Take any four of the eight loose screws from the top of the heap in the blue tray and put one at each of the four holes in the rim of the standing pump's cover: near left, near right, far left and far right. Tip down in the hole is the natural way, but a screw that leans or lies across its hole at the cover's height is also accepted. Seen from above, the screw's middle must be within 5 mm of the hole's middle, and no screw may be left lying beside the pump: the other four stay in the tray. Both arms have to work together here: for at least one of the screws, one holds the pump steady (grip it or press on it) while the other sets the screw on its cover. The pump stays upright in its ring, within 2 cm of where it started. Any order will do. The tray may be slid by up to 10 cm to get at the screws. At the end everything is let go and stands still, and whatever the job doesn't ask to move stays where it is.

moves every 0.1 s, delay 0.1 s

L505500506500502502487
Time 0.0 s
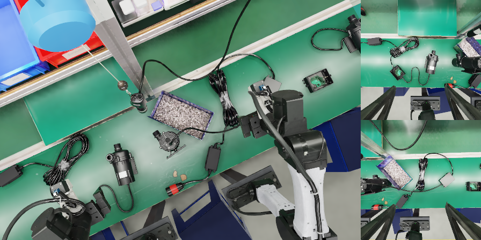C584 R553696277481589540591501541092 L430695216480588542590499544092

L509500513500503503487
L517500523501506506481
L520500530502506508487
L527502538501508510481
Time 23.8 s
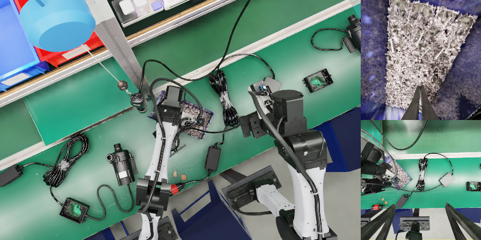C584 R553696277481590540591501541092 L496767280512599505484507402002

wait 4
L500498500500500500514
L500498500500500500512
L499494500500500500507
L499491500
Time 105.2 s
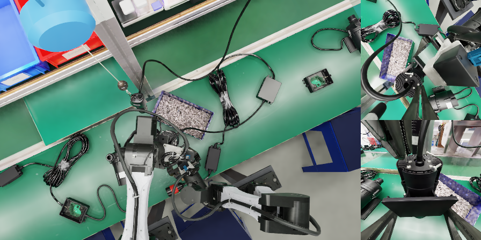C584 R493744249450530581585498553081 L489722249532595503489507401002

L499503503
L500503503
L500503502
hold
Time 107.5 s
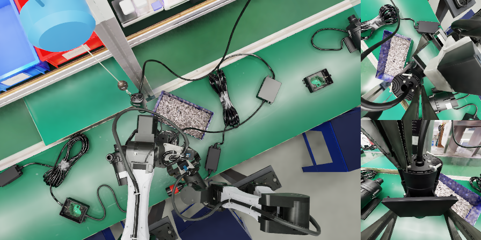C584 R493744249450530581585498553081 L489725249531595502489505401002

hold
hold
hold
L500499500
L500498501
L500498501
L500499503
L500499503
L500499503
L500499503
L500499503
L500499503
L500499503
L500499503
L500499503
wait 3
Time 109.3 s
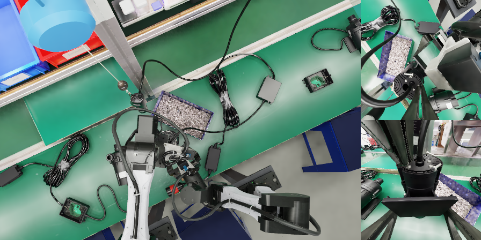C584 R493744249450530581585498553081 L489724249531595503489506401002

hold
hold
hold
hold
hold
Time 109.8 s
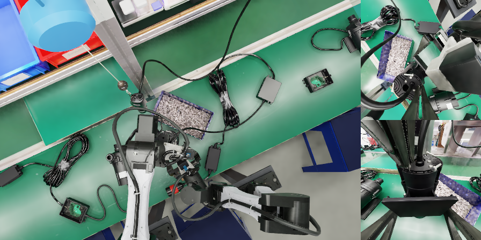C584 R493744249450530581585498553081 L489725250531595502489506401002

hold
L500500499
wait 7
L500501498
L500501498
L500501498
L500501497
L500500497
L500500498
hold
hold
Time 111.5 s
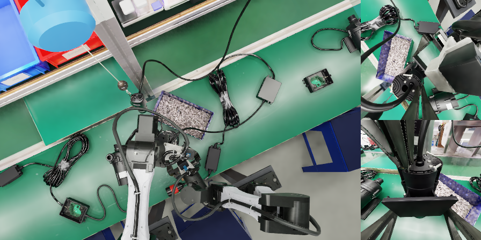C584 R493744249450530581585498553081 L489725249531595502489505401002

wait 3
L499499502
L499499504
L499499504
L499499505
L499499505
L499499504
L499499504
L499499503
L499499503
L499500502
L499500502
L499500502
L499500502
L499500502
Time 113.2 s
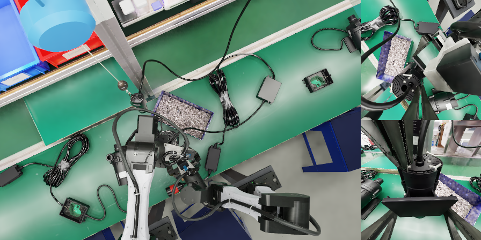C584 R493744249450530581585498553081 L490725249531595502489506401002

hold
hold
hold
hold
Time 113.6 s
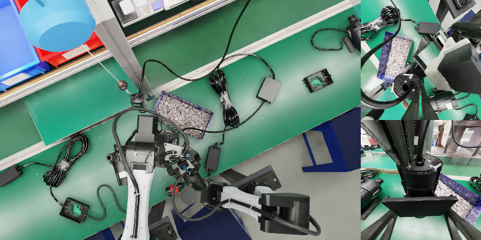C584 R493744249450530581585498553081 L490724249532595502489506401002

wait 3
L500500500500500501514
L500500500500500501507
hold
hold
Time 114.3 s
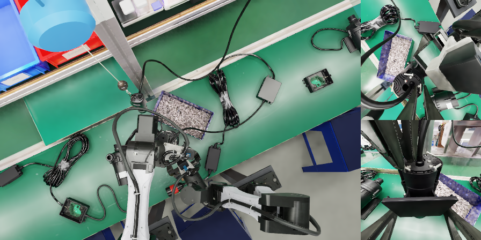C584 R493744249450530581585498553081 L489725250531595502489506401008

hold
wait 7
L500498500500500500507
L500495500500500500507
L499493500
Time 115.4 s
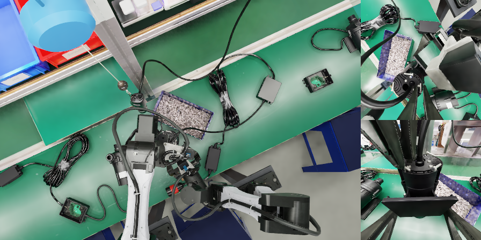C584 R493744249450530581585498553081 L489724250531595502489506401011

L499492500
L498491500501500500500
L497490501502499501500
L497489502503498502500
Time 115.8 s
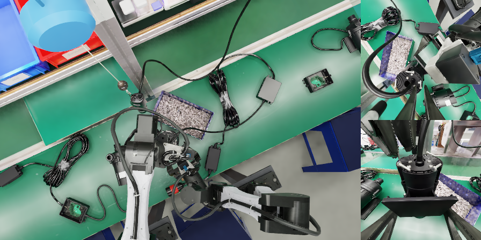C584 R493744249450530581585498553081 L489721249530595503489506401012

L496489503504498502500
L496488505505497503500
L496487506506497504500
L496485509507496505500
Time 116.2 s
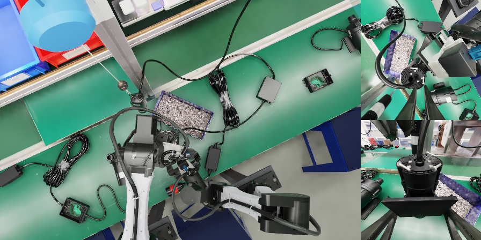C584 R493744249450530581585498553081 L488719251528596507491510401012

L496484512508496505500
L495484520510495507500
L494486527512494508500
L494491540514493511500
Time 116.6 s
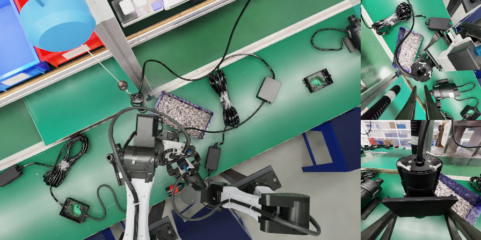C584 R493744249450530581585498553081 L487713256522596517493519402012

L494495549515491512500
L494504555515490513500
L494511557513490513500
L495522552509491512500
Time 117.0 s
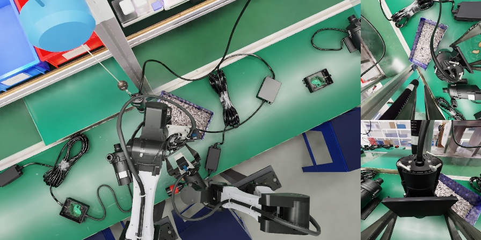C584 R493744249450530581585498553081 L487712272511593535497535406012

L496530548507492510500
L498542539503495506500
L500549532500496503500
L503559521495499500500
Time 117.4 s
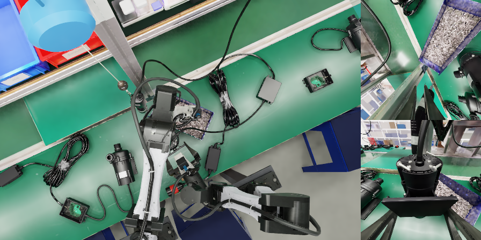C584 R493744249450530581585498553081 L487723289501591542499542409012

L505571513490501498500
L506573506487502496500
L506569503488503493500
L505556502490504492500
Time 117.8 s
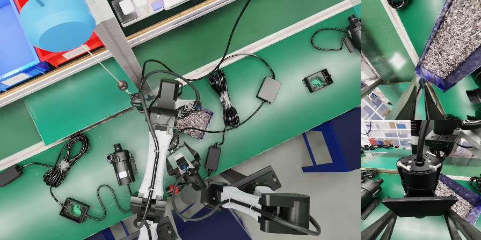C584 R493744249450530581585498553081 L489743294502594534499535406012

L506546501491504492500
L502535502493504493500
L501525505496503494500
L500511504499503496500
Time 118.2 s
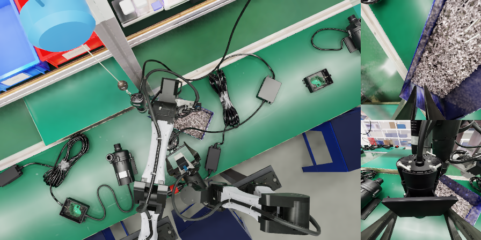C584 R493744249450530581585498553081 L492759294509597524498524403012

L499502503501502497500
L498499503501502498500
L498499503
L497499503
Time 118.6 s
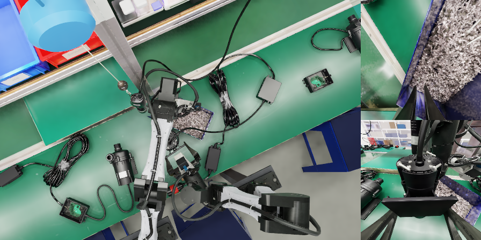C584 R493744249450530581585498553081 L492760294511597523498523403012

L497500503
L497500502
L498500502
hold
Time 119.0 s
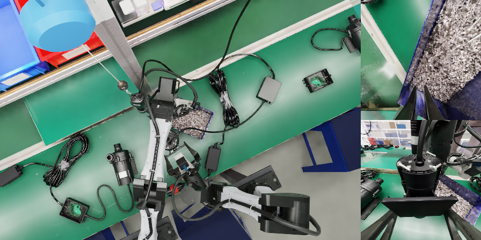C584 R493744249450530581585498553081 L491760295512597523497524403012

hold
hold
hold
hold
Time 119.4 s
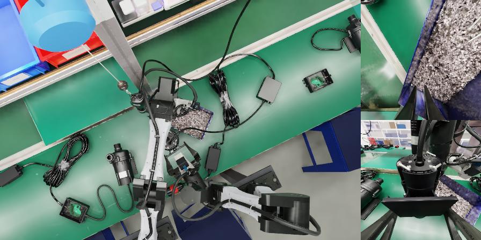C584 R493744249450530581585498553081 L491760295512596523496524403012

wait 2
L499504501
L499509503
L499514503
L499519502
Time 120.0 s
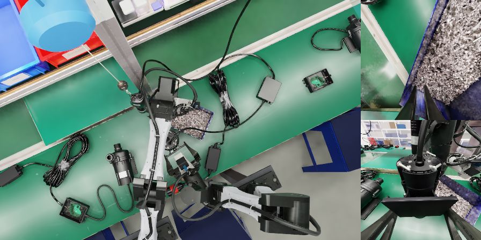C584 R493744249450530581585498553081 L492761296512596525497525403012

L499516501
L499513500
L499508498
L498505498
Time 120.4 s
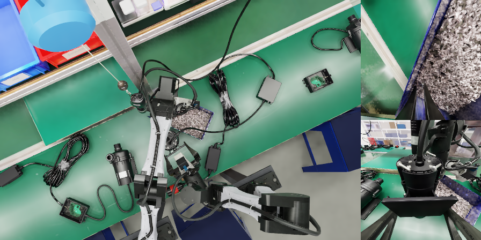C584 R493744249450530581585498553081 L492765297512596525497525403012

L498504497
L499504497
L499504497
L499504497
L499504497
L499504497
L499504497
L499503497
L500502498
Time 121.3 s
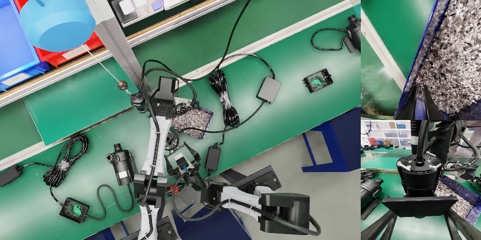C584 R493744249450530581585498553081 L491766297512596524497525403012

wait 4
L500500500
hold
L500501500
hold
hold
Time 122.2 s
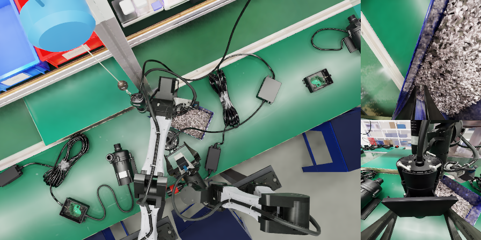C584 R493744249450530581585498553081 L491766297512596524497524403012

hold
L500501499500500500488
L500501499500499500488
hold
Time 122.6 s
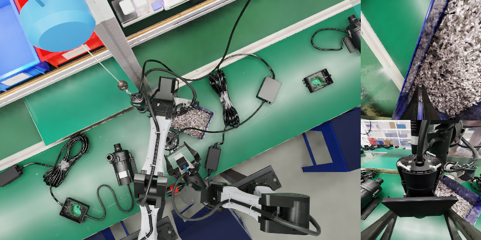C584 R493744249450530581585498553081 L491767297512596524497524403005

hold
hold
hold
hold
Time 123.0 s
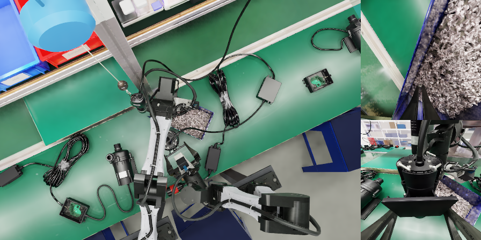C584 R493744249450530581585498553081 L491767297512596524497525403005

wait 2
L499492497
L499484496501498500497
L498469494504493502497
L498454493507489503497
L498433497511482503497
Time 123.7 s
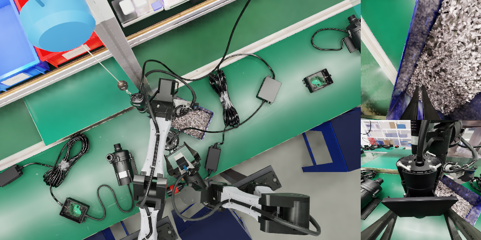C584 R493744249450530581585498553081 L490766294511597522500522403005

L501413502516478502497
L504403501518474499497
L503403498517471497497
L499412494514469493497
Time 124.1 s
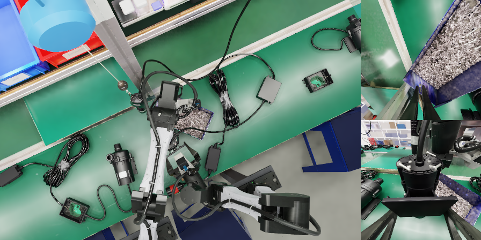C584 R493744249450530581585498553081 L490747292503595532519531407005

L496418494513467491497
L494425490512468489497
L494430487511469488497
L493438481508470487497
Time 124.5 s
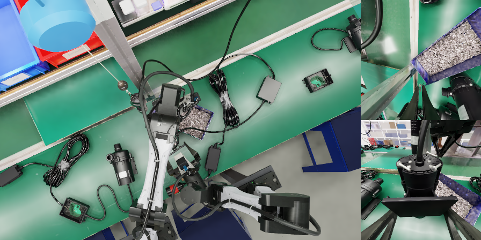C584 R493744249450530581585498553081 L488731287497593536548532418005

L491444478506470486497
L490453474504471485497
L491459471503471484497
L490469466500471484497
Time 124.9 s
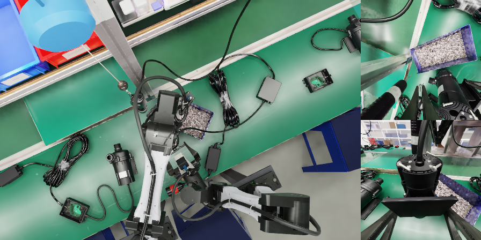C584 R493744249450530581585498553081 L486722279498594533572525435005

L491480462497472485497
L494489465495474487497
L496493468494476488497
L498494475495479490497
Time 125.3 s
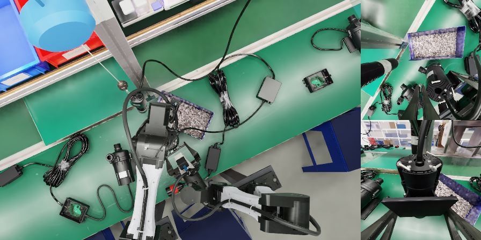C584 R493744249450530581585498553081 L483721267501597525589511455005

L499495479496481492497
L500494485498483495497
L501494488499485496497
L500492493500488497497
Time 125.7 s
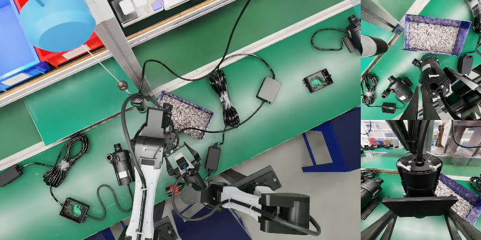C584 R493744249450530581585498553081 L482725260502599515596502472005

L501490496501491498497
L501489497502494499497
L501489498502496499497
L500489498502498499497
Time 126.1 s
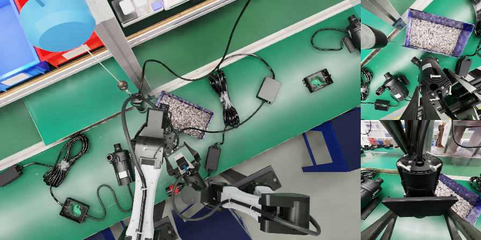C584 R493744249450530581585498553081 L482725259502599514598501480005

L500489499
L501489499
L501489499
L501489500
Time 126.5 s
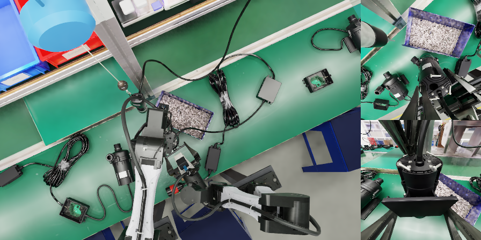C584 R493744249450530581585498553081 L482725259502599514598500481005

L501489501504500500497
L501489502504500500497
L500490502503500500497
L499494502
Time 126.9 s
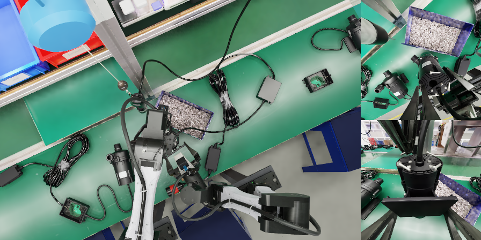C584 R493744249450530581585498553081 L482724258502599514598500482005

L499498502
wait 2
L500502502
L499505502
L499506502
L499507502
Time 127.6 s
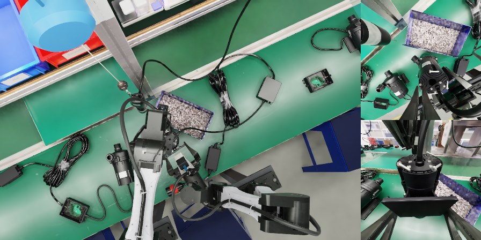C584 R493744249450530581585498553081 L482723259503599516598500482005

L499508500
L499509499
L499509498
L499508498
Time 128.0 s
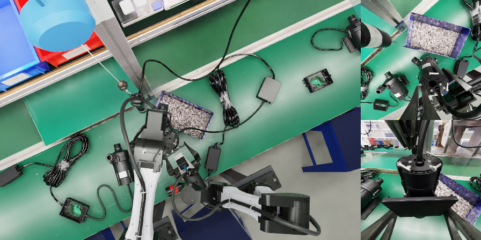C584 R493744249450530581585498553081 L482723259503599517598500482005

L499507498
L500507498
L500505498
L499503499
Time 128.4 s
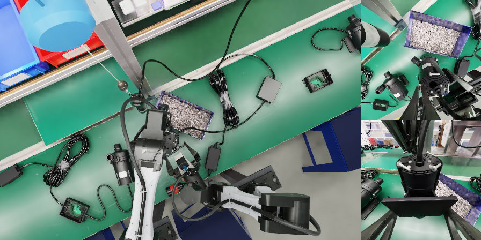C584 R493744249450530581585498553081 L482724259503599516598500482005

hold
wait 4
L499501500
hold
hold
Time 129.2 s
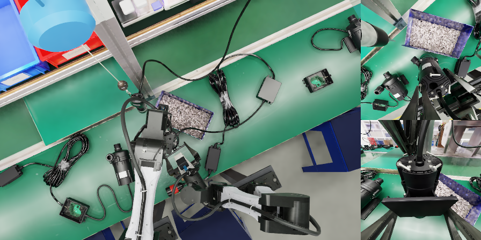C584 R493744249450530581585498553081 L482725259503599515598500482005

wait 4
L499501501
hold
hold
hold
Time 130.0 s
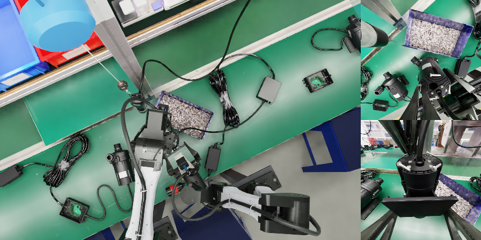C584 R493744249450530581585498553081 L482725259503599515598500482005

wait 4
L500500500500500500514
L500500500500500500505
hold
hold
hold
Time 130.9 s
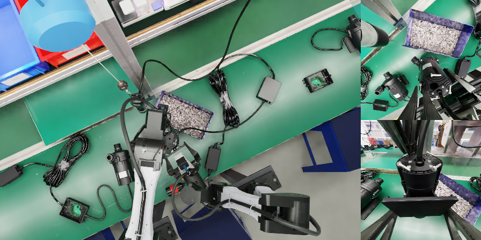C584 R493744249450530581585498553081 L482725259503599515598500482008

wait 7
L500498500500500500506
L500495499500500500506
L500490499
L500485499501501500500
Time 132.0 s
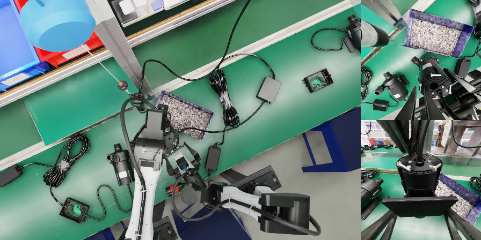C584 R493744249450530581585498553081 L482725259503599515598500482013

L499480498507507500500
L499478496512513500500
L497478486516521500500
L497479477518526500500
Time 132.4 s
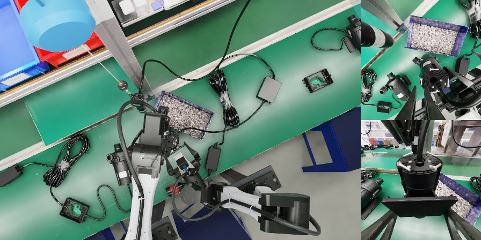C584 R493744249450530581585498553081 L481720258503597523597502475013

L497483473517528501506
L499487474515528501506
L501492479512526501509
L502495483510523501506
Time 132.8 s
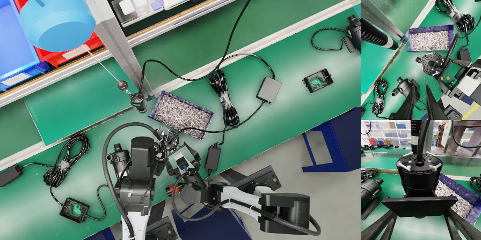C584 R493744249450530581585498553081 L478714250510590541588511454020

L504497488508519500509
L505497491506515499506
L506498495503511499500
L506499498501507499500
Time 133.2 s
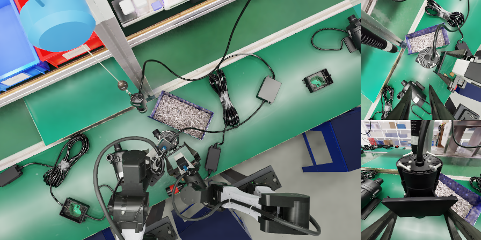C584 R493744249450530581585498553081 L477712246516586548579518441030

L505501500500504498500
L504501500500503498500
L504501500499502498500
L504500500
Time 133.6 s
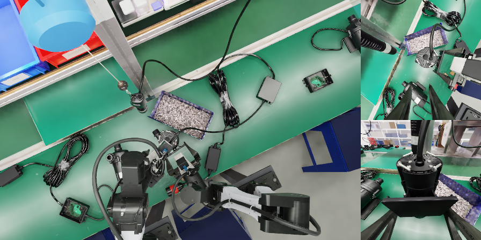C584 R493744249450530581585498553081 L477712246518586548577518439030

L504500500
L503500500
hold
hold
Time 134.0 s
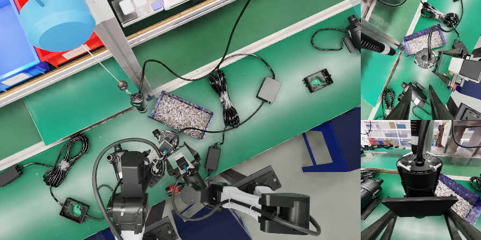C584 R493744249450530581585498553081 L478712246519586547576517438030

hold
hold
L501502501500504500500
L503503502499507499500
L505505503499513499495
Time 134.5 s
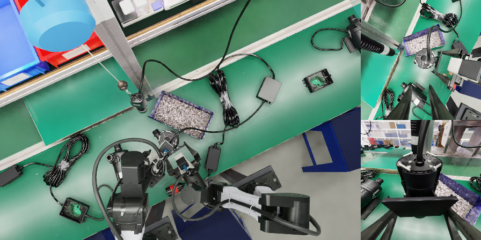C584 R493744249450530581585498553081 L479712245521586547575517436030

L505506504499517499495
L507504506500520499494
L508502506501522499500
L509502507501524498495
